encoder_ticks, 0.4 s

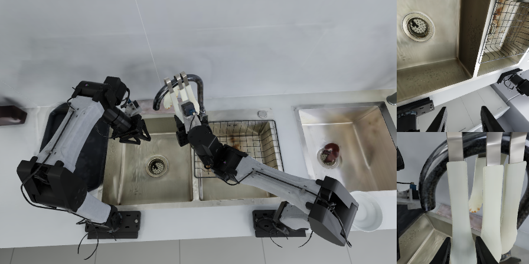R joints 56 89 59 11 25 13, 321 46 256, 82 49 -29, 48 -87 -10, 32. L joints -10 100 90 -90 28 -12, 263 182 191, -23 -44 -87, 12 -90 42, 42. Camera 10 -13 885, 37 0 -93, -1 -100 -1
2691,3060,2720,2177,2327,2200,32,1930,3186,3073,1029,2368,1915,42

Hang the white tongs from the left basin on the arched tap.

2742,2948,2696,2154,2383,2211,32,1930,3186,3073,1029,2368,1915,42
